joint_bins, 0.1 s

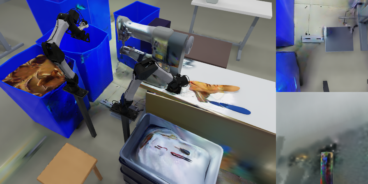R joints -48 113 69 -22 -27 -47, 349 -493 21, 58 6 -81, 7 -100 -1, 38. L joints 11 76 99 -85 8 11, 271 267 306, 47 -3 -88, -2 -100 2, 92. Camera -596 -645 1021, 59 30 -75, 45 -89 0

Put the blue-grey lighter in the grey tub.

128 127 128 128 128 128 104 128 128 128 128 128 128 255
